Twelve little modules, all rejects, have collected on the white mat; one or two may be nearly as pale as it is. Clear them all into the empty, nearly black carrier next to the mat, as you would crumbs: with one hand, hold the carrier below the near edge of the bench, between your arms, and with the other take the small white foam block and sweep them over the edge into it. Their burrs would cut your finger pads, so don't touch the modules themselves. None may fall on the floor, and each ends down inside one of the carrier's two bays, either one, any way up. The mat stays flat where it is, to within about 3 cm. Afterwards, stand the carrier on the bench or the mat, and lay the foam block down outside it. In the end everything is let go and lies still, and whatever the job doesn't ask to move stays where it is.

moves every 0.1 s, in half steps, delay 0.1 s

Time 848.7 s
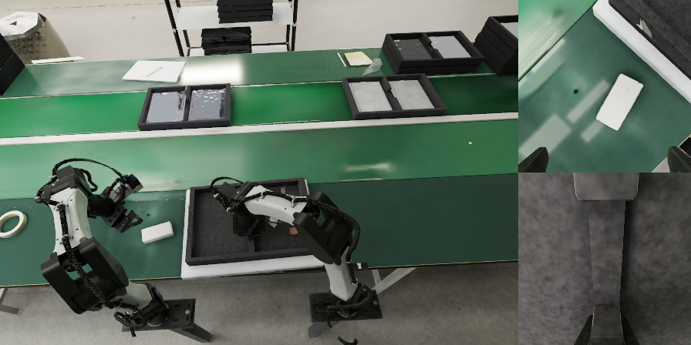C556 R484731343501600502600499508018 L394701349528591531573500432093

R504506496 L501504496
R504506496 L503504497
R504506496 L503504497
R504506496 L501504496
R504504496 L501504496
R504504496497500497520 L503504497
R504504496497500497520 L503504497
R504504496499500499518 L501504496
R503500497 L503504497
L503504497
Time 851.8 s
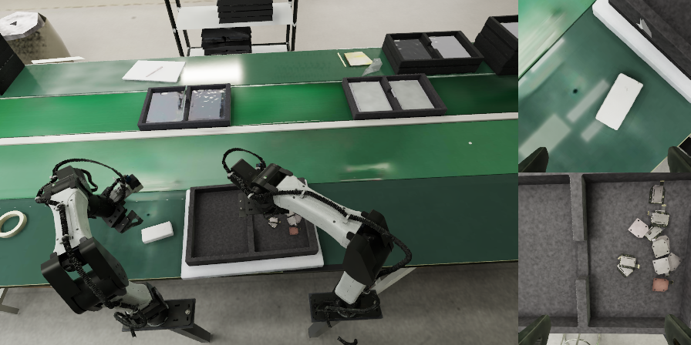C556 R495697350498595531600500507093 L394701349528591530573500432093

R524472510510498496500
R524472510510498496500
R524472510510498496500
R524472510510498496500
R520472509510498499500
R514476506508498500500
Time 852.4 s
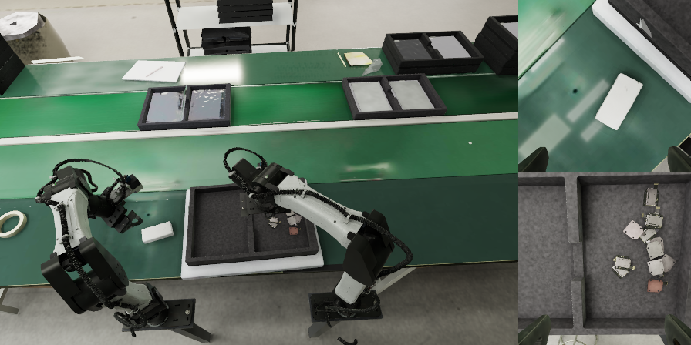C556 R497697350499595532600498508093 L394701349528591530573500432093

R506482503
R503492503
R500494503
R500494503
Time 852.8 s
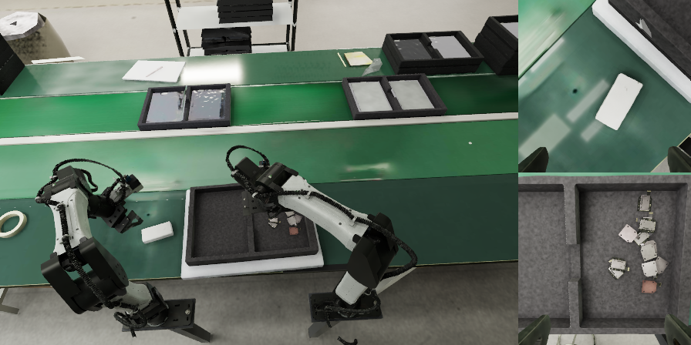C556 R498694351499594534600498508093 L394701349528591530573500432093

R499494501
R499494501
R499494501
R499494501
R499494501
R499494501
R499494501
R499494501
R499494501
R499494501
R499494501
R499496501
R499496501
R497498503
R497498503
hold
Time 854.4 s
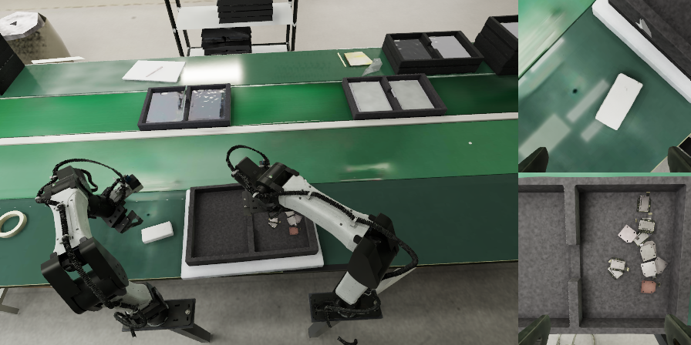C556 R498694351499594535600498508093 L394701349528591530573500432093

hold
hold
hold
hold
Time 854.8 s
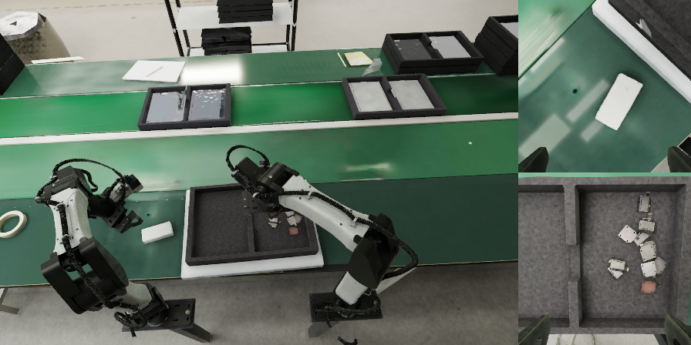C556 R498694351499594535600498508093 L394701349528591530573500432093

done
